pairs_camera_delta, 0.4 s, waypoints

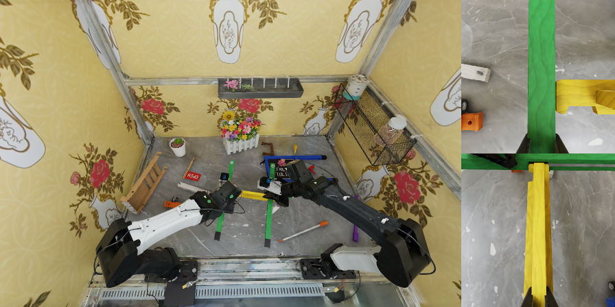R 147 175 797, -66 32 69, 18 -82 55, 10. L -26 197 811, 13 9 99, 98 12 -14, 20. Camera 889, -1 -65 -76

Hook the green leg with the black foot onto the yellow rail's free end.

R: grip=-10 | L: position x=+8 y=+1 z=-1 rotation rx=+0.0 ry=+0.1 rz=-0.1 grip=-20
